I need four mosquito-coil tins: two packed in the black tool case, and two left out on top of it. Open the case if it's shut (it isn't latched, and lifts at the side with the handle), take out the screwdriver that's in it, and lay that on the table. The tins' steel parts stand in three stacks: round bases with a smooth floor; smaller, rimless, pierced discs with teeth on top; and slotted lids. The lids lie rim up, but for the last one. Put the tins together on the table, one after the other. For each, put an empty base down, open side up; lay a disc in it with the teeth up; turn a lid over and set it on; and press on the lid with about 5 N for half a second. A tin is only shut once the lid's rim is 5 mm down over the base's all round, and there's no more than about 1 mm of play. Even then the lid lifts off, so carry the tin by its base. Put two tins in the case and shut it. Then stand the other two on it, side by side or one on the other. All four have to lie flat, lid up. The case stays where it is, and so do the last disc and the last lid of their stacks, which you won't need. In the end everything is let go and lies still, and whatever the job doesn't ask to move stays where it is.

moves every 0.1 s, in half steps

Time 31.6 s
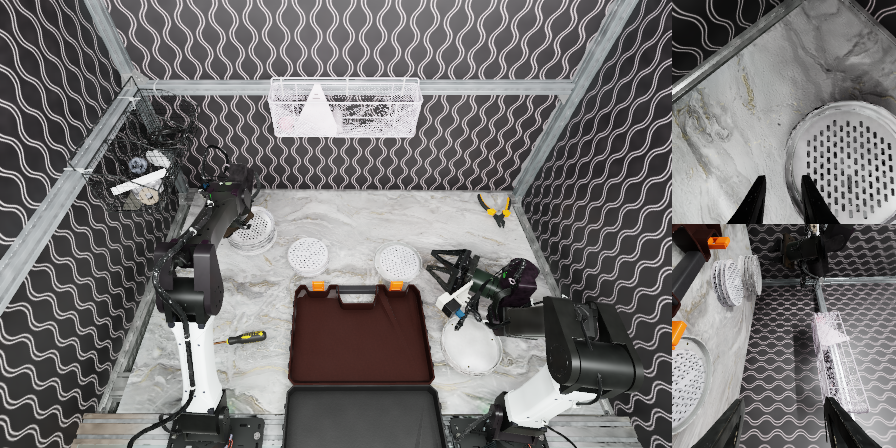C550 R553676368413501550500400502061 L417691405457584534564502577030

hold
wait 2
R477498513 L504528498
R454498527 L506554496
R438498538 L506566494
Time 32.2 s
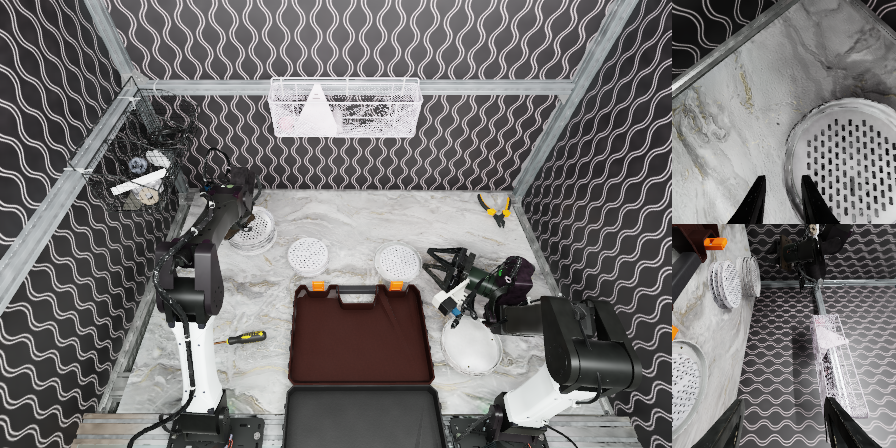C550 R549675369412500548500400501061 L418695404457584533564502577030

R436502544 L504562496
R462504534496506500500 L502546504506498500495
R485506525496508500500 L500540506506498500495
R499506514496506500500 L500532502
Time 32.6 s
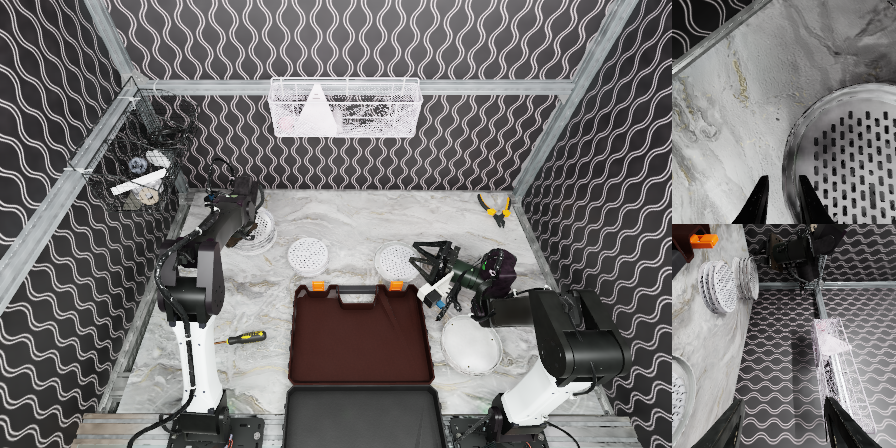C550 R542675373413501549500400501061 L418701404457584533565502576025

R499508510 L500522502
R498506508 L500514500
R498506508 L500512498
R498504506 L500512496502498500475
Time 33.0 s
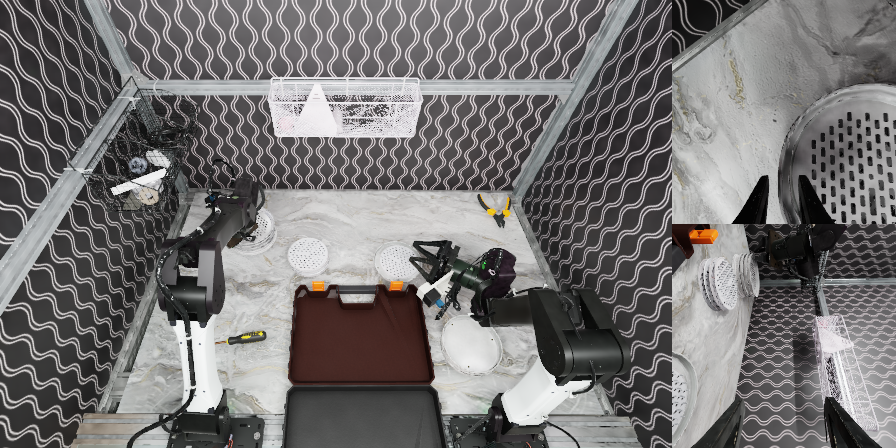C550 R543675374413501550500400501061 L418702405457584534565501576018

R496502502 L498512494500498500475
L498512494500498500491
L500508494
L500508492
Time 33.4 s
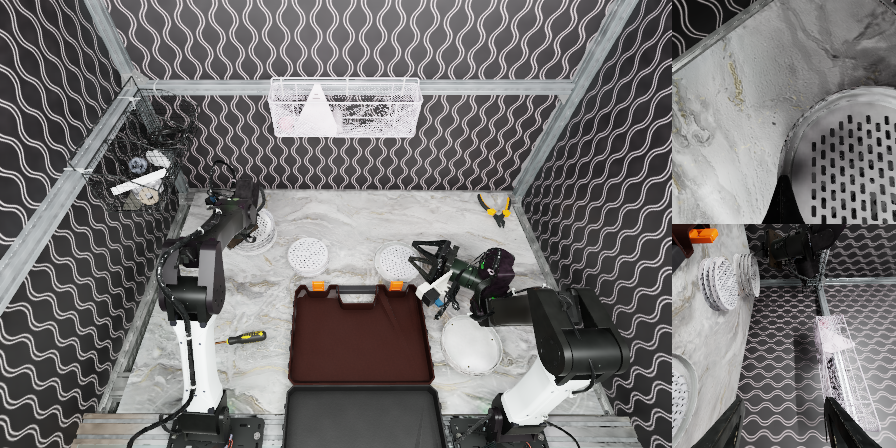C550 R542675374413501550500400502061 L418703405456583535564501577000

L502508492
L501478490
L501448490
L527424486496508496500
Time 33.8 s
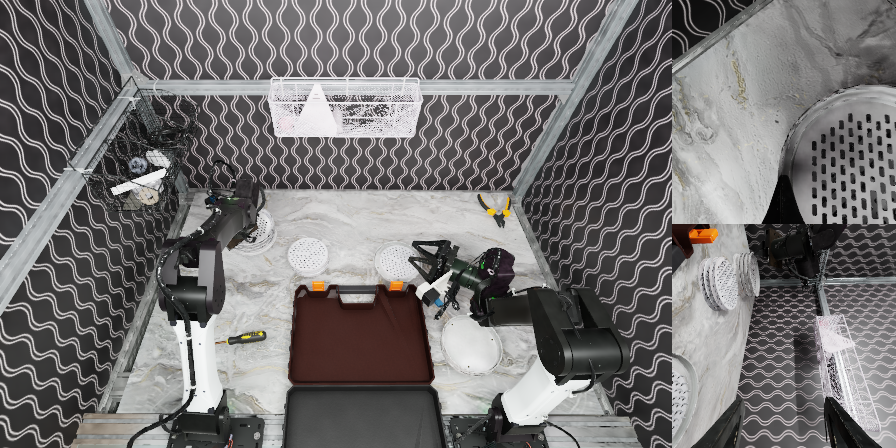C550 R542675374413501550500400502061 L418703405456583534564502577000

L551404485500514496500
L603400482506528496500
L645396477510540495500
L671398474512548495500
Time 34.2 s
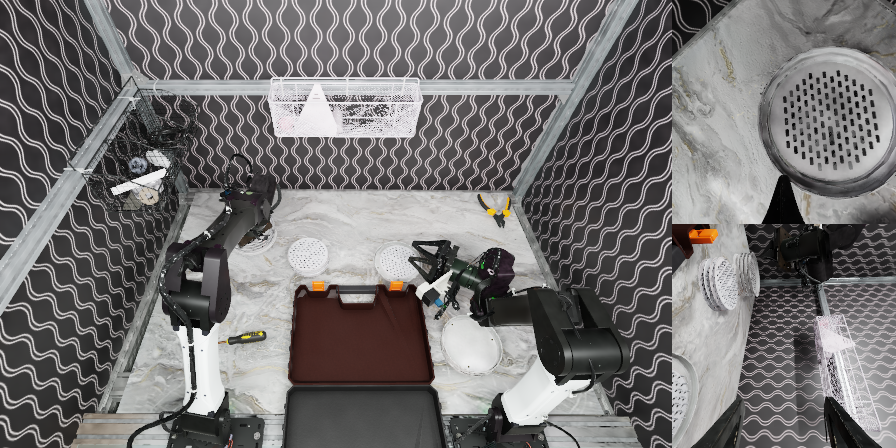C550 R542675374413501550500400502061 L434694401461584537574504568000

L674412466508550496500
L666428460504550498500
L660432460502548498500
L660426462504548498500
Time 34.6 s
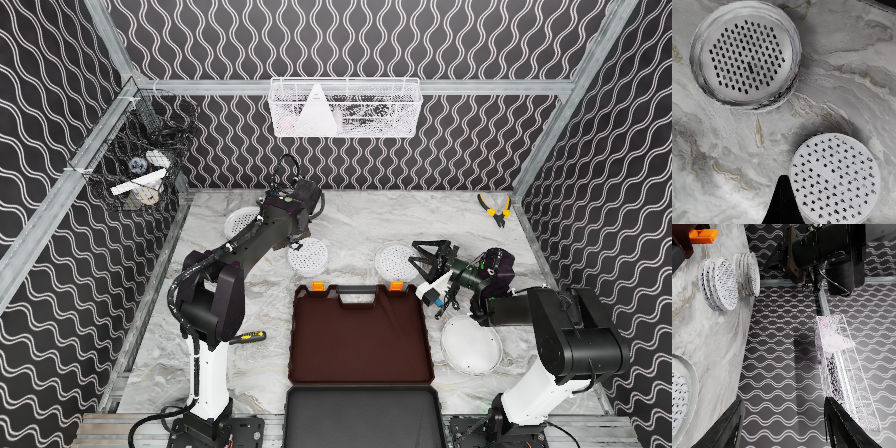C550 R542675374413501550500400502061 L462688394472585545589505546000

L662412468508550496500
L665412470510550493500
L662420468506550496500
L637440472502542498500
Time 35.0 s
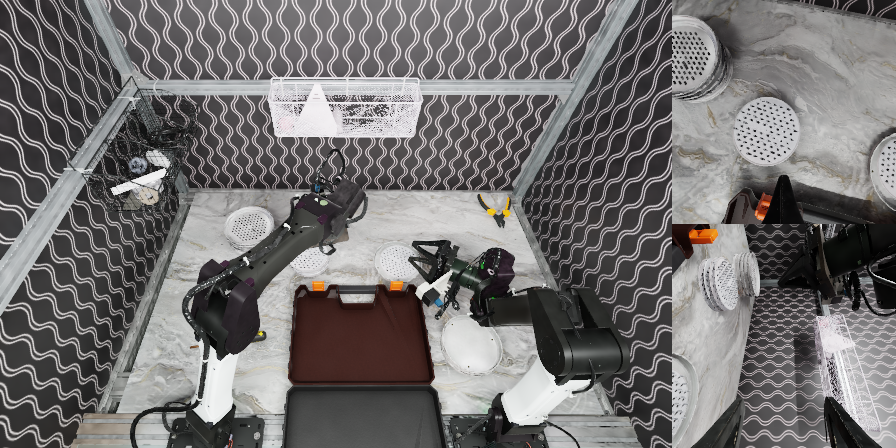C550 R542675374413501550500400502061 L489676388487583554598501522000

L615458477500536500500
L561480486496522502500
L526486494498512500500
L504484502500506500500
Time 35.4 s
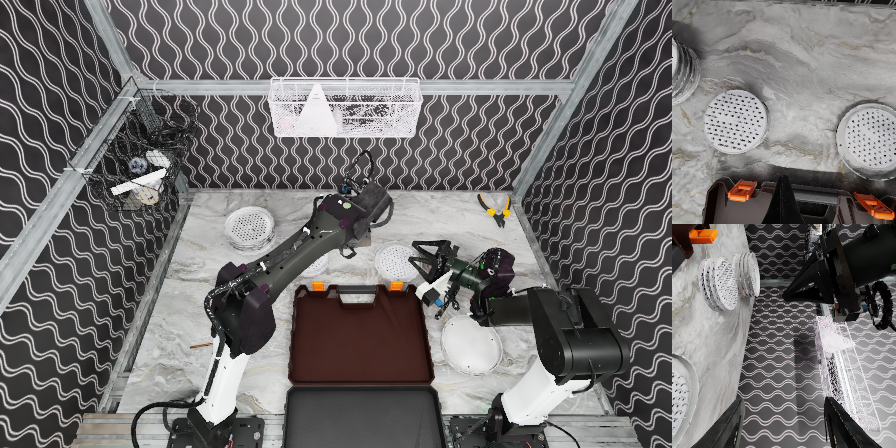C550 R542675374413501550500400502061 L501675385493584554599502510000

L502482506
L502480506
L504480508502504496500
L504480508
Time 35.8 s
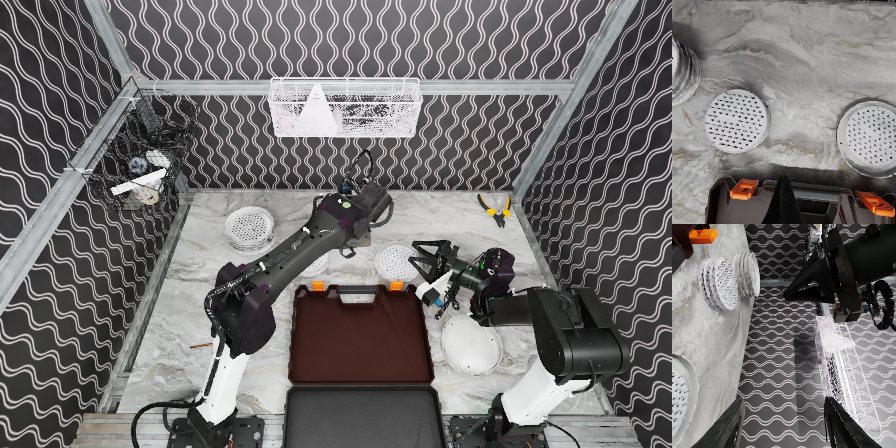C550 R542675374413501550500400502061 L501675384493584553600503509000

L502484508
L500494504
hold
hold
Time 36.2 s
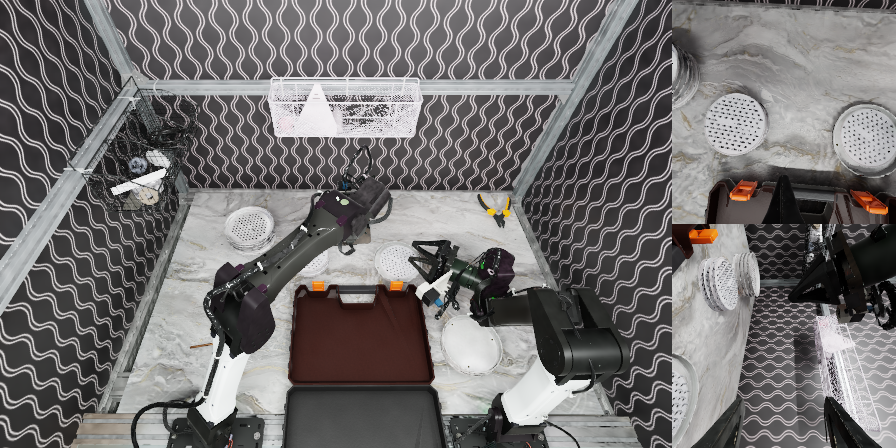C550 R542675374413501550500400502061 L501672385495584554600501508000

hold
L468508508502490500514
L435516516502482500506
L385526527502468500506
L352518535504458498500
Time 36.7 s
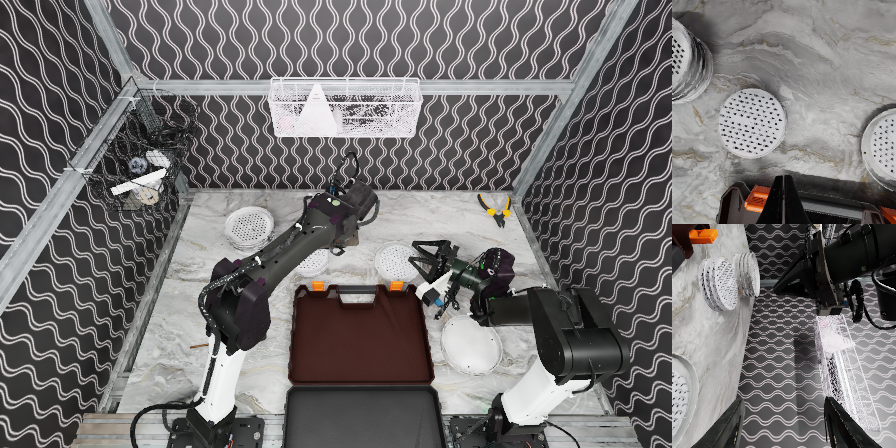C550 R542675374413501550500400502061 L489681387487586548598506517006

L338498540512452495508
L338490542516450493506
L342494539518452495509
L342502539516452497506
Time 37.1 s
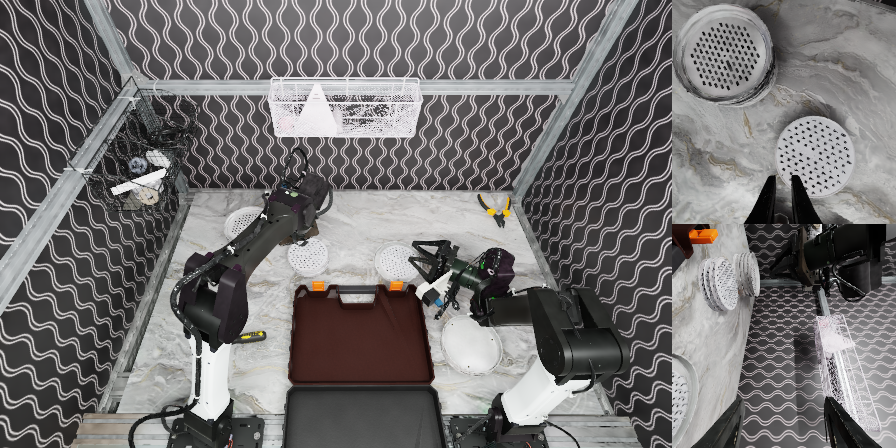C550 R542675374413501550500400502061 L466684393477587545592505538015

L342506537514452499508
L340506538514450501505
L340510538512450501508
L342522537510450503505
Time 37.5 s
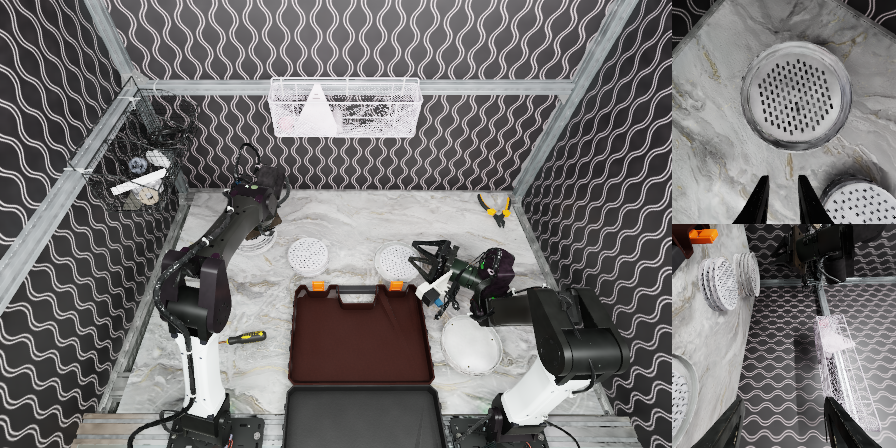C550 R542675374413501550500400502061 L439686399468585541580501560025

L366530534506458504506
L392524532506466506500
L439506522506478506500
L473492516508488506500
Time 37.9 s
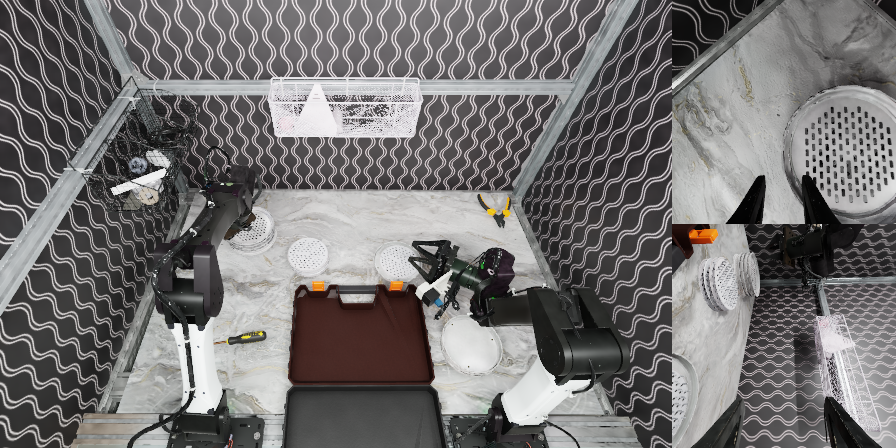C550 R542675374413501550500400502061 L419692403460586533567503574030

L493488510508492504500
L496490506506494504500
L498490506506494504500
L498492504506496504500
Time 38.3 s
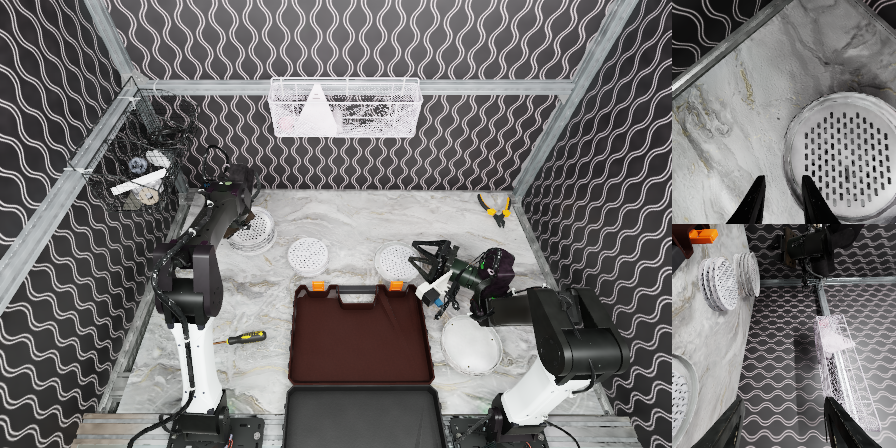C550 R542675374413501550500400502061 L418691404459585533565502576030

L496494504504496504500
L498494502
hold
hold
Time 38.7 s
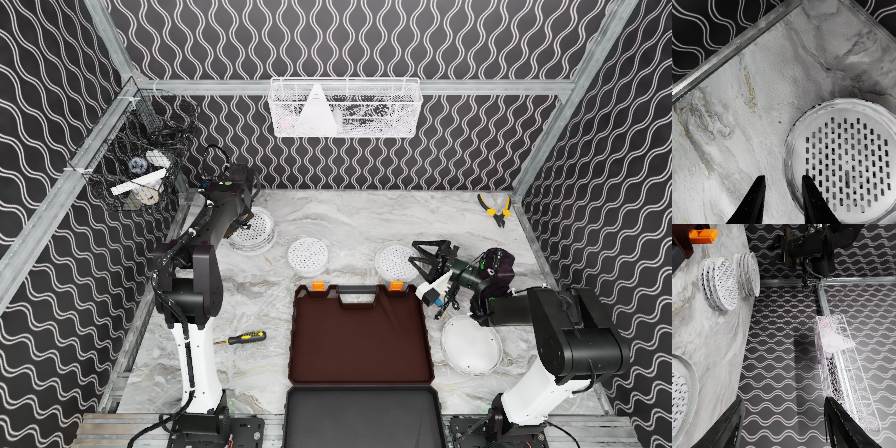C550 R542675374413501550500400502061 L418690404458584534564502577030

hold
hold
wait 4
L500528500
L498556498
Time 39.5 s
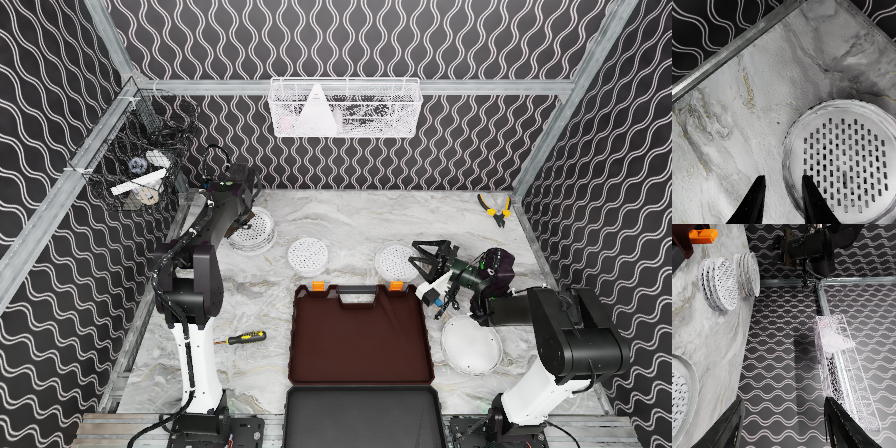C550 R542675374413501550500400502061 L418691405457584535564501577030

L498568496
L498566494
L498550502502500500494
L498550502500500500494
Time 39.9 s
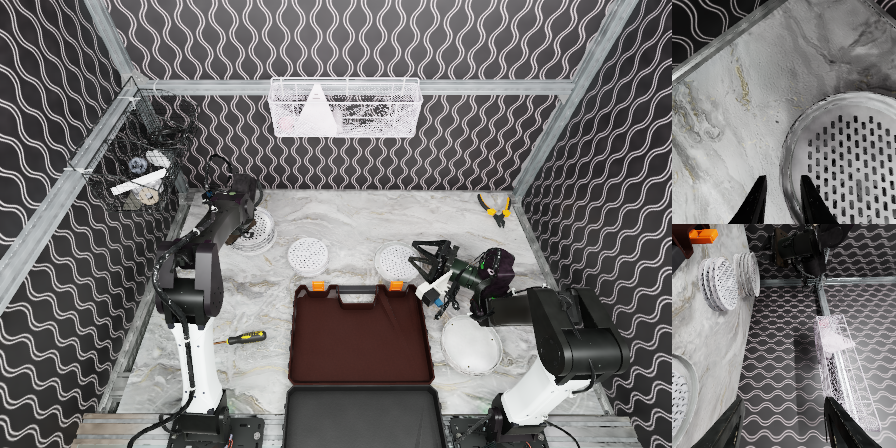C550 R542675374413501550500400502061 L418698405457583535564500577027

L498544498
L498536496
L498528494
L497524490
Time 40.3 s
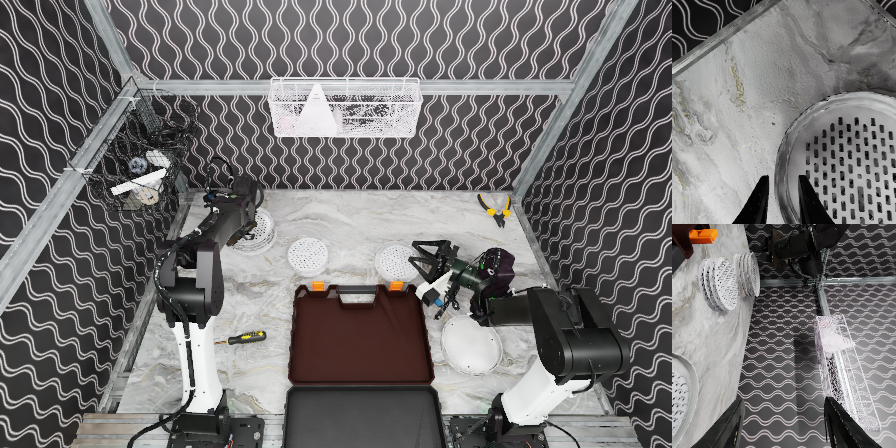C550 R542675374413501550500400502061 L418700406458583536564499577025

L497526488
L497526488494500500500
L497522490
L498516494
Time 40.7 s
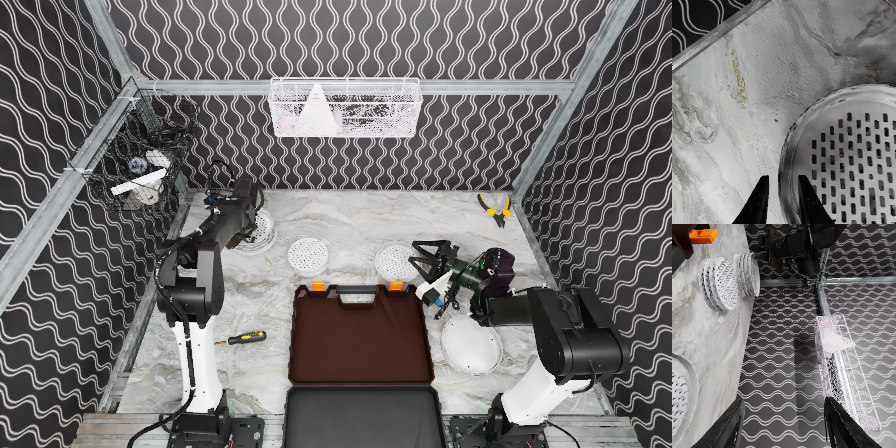C550 R542675374413501550500400502061 L418703404457584535564501577025

L498508498
hold
hold
hold
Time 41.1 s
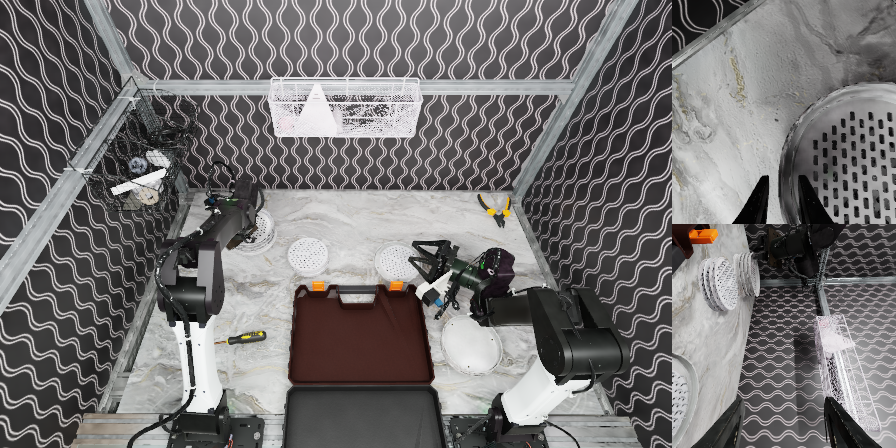C550 R542675374413501550500400502061 L418703404457584534564501577025

L500498498500500500476
L500498498500500500476
L500498498500500500491
hold
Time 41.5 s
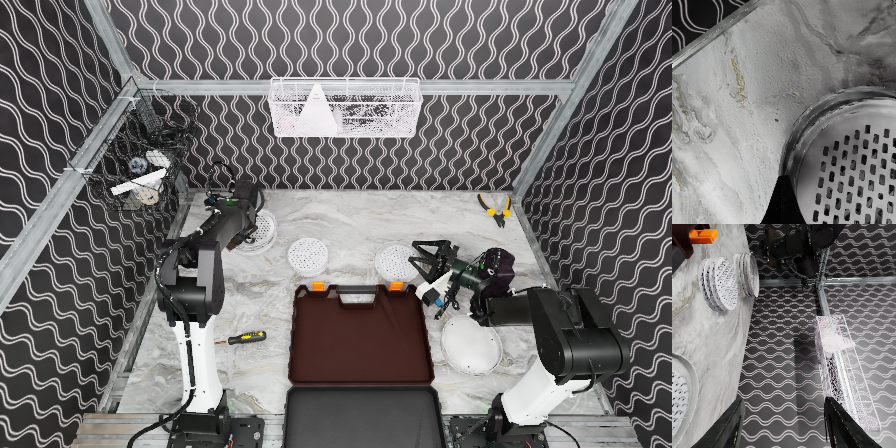C550 R542675374413501550500400502061 L418703404457584535564501577001

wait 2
L502476498
L502452498
L500430498
L500412502
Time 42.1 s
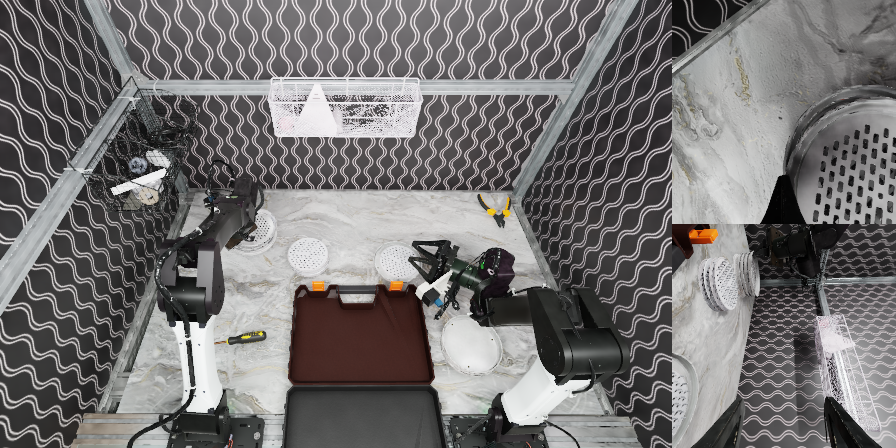C550 R542675374413501550500400502061 L418702403457584532564503577001

L500422506
L502440502
L500460498
L500464500
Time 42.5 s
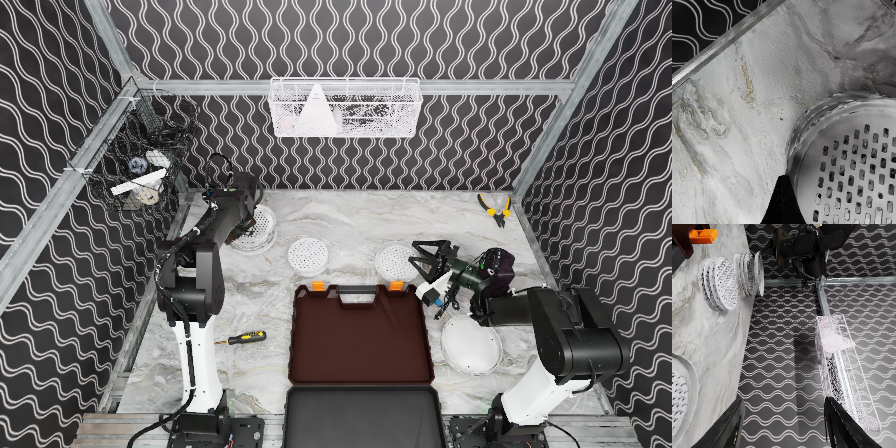C550 R542675374413501550500400502061 L418697403457585531564504577001

L500462504506500500500
L500460506508500500500
L500460508508500500500
L500466508508500500500
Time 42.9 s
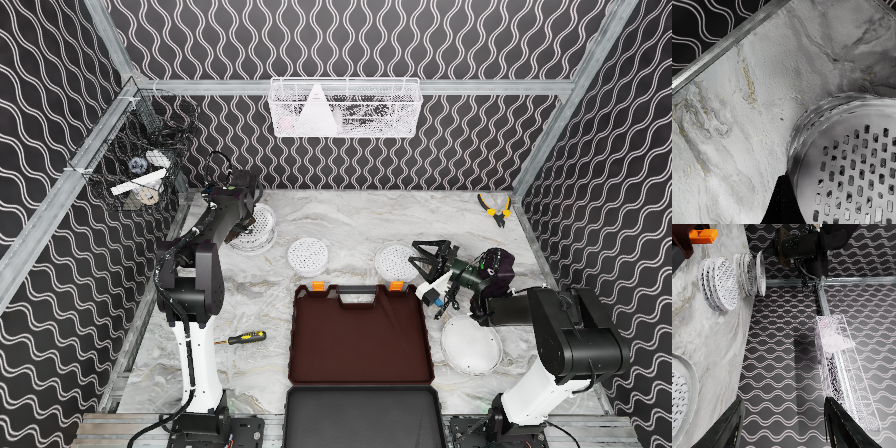C550 R542675374413501550500400502061 L418695404457585531564504577001

L502476506506500500500
L500488502
hold
L500504500
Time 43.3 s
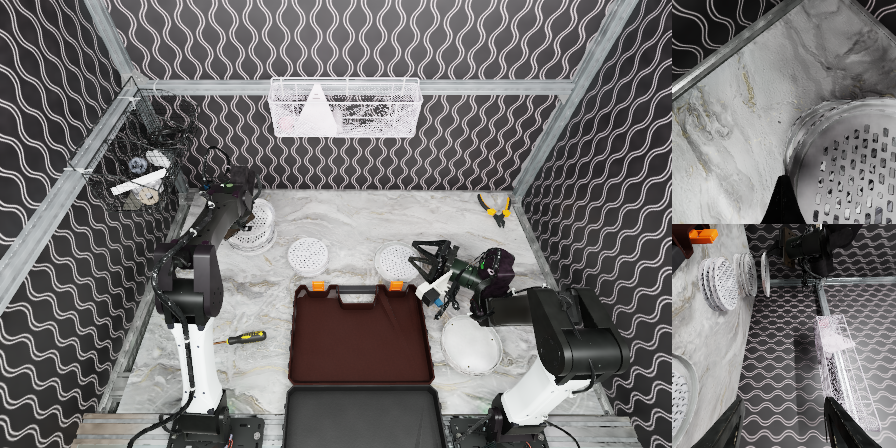C550 R542675374413501550500400502061 L418692404457584534564501577001

L502504500
L500504500
L500504500
L500504500
L500504500
L500504500
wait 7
L530496494500510500500
L561490488500518500500
L595480482500526500500
L617468479502532500500
L621460477502534500500
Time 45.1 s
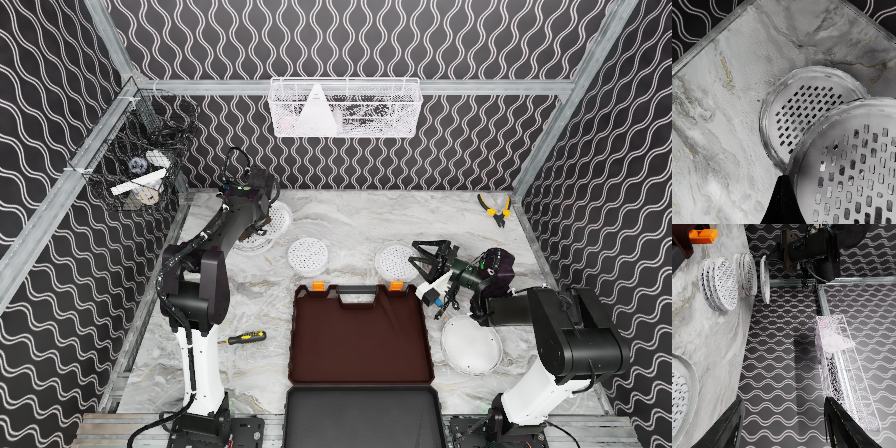C550 R542675374413501550500400502061 L430690403461584538572502570001

L617464473500534500500
L612470469498534500500
L610476467496534500500
L612474465494534500500
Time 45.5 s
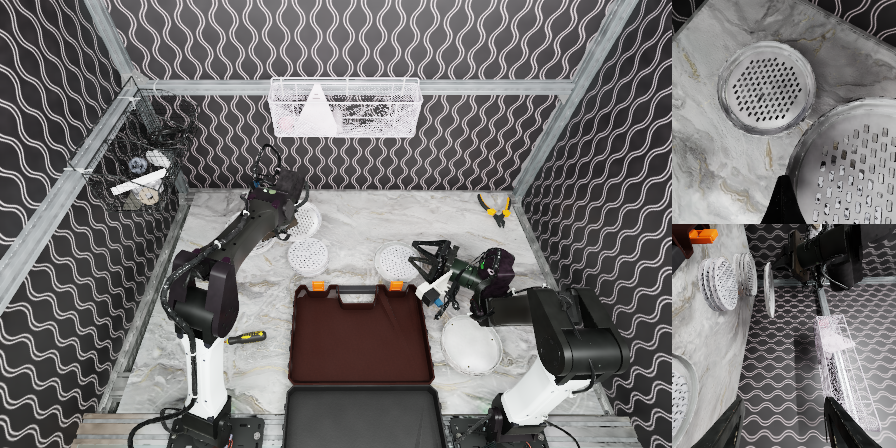C550 R542675374413501550500400502061 L452685399469583547584501553001

L612472465494534500500
L614464469496536498500
L617460473498536498500
L619462473498536498500
